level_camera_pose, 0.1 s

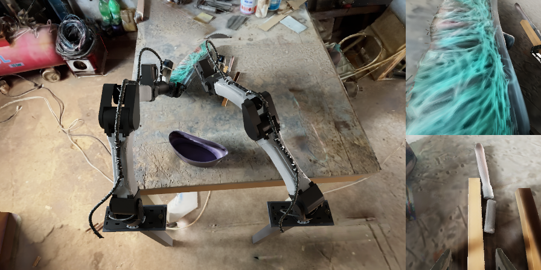R 69 827 764, 29 63 72, 93 -2 -36, 46. L -125 815 727, 55 55 63, 82 -22 -53, 82. Camera 839, -1 87 50, 100 1 0
R517707441529563572593498464046 L469704432555555563582478447082

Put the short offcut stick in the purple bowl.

R517707441529563572593497465046 L469704432555555563582478447078
